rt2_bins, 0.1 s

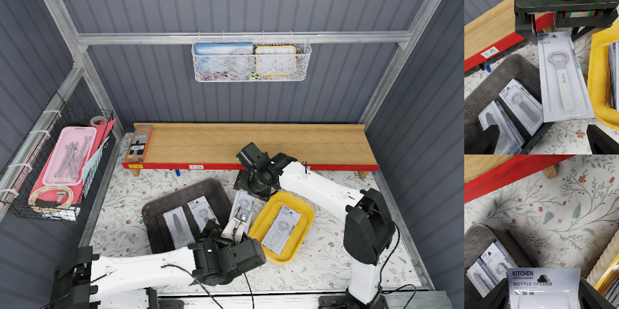R 344 -4 135, 29 23 -93, -27 -91 -31, 67. L 195 65 170, 80 -7 -60, -32 -89 -33, 93. Camera -107 54 902, 62 -1 -78, -2 -100 -1

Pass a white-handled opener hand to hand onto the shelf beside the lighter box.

0 128 129 128 128 128 127 107 129 126 127 128 129 127 0
